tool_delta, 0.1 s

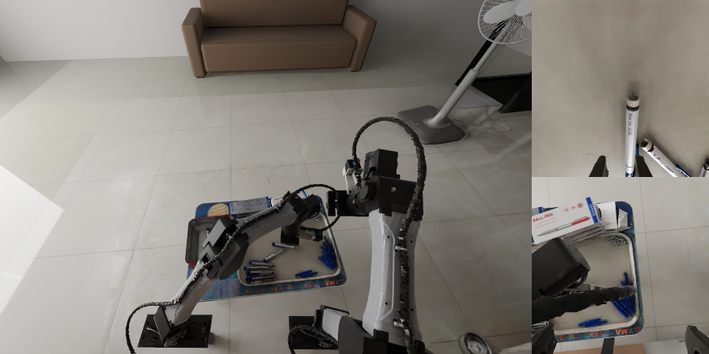R 230 512 325, 0 88 48, 100 0 0, 93. L 91 780 337, -2 100 0, -16 -1 -99, 22. Camera 824, 0 76 64, 100 -1 0

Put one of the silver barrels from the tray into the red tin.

L501503502500500501499
